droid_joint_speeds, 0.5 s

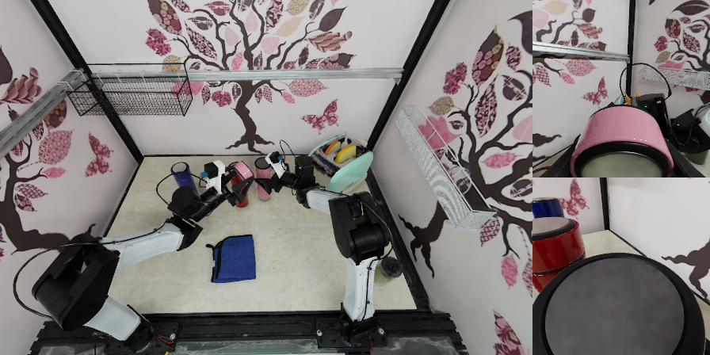R joints 15 118 72 29 -43 -12, 503 -59 156, 52 83 -22, 85 -53 1, 90. L joints -32 95 48 61 19 -7, 378 3 296, 61 -76 22, -79 -62 3, 63. Camera -58 -56 798, 64 -1 -77, -2 -100 0

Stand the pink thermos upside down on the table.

[-0.01, -0.01, 0.01, -0.04, -0.02, -0.03, 0.00, 0.00, 0.01, 0.00, 0.01, 0.01, 0.01, 0.76]
